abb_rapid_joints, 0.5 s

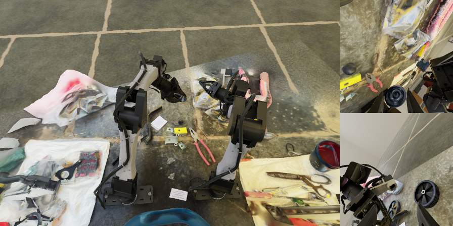R joints -19 107 47 50 -63 47, 444 -171 179, 70 71 -7, 36 -44 -83, 50. L joints -16 130 112 -68 50 -30, 404 -69 135, -15 -75 -64, 27 -66 70, 28. Camera -175 20 897, 54 -3 -84, -6 -100 0
T_ROB_R: MoveAbsJ [-18.5,107.0,46.5,50.1,-63.3,47.0], vmax, fine, tool0;
T_ROB_R: g_MoveTo 49.7;
T_ROB_L: MoveAbsJ [-15.6,129.9,112.2,-67.5,50.5,-29.5], vmax, fine, tool0;
T_ROB_L: g_MoveTo 28.0;

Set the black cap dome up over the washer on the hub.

T_ROB_R: MoveAbsJ [-18.9,111.7,43.8,67.1,-66.5,56.8], vmax, fine, tool0;
T_ROB_R: g_MoveTo 50.4;
T_ROB_L: MoveAbsJ [-14.4,138.2,124.2,-66.3,64.2,-55.4], vmax, fine, tool0;
T_ROB_L: g_MoveTo 20.7;
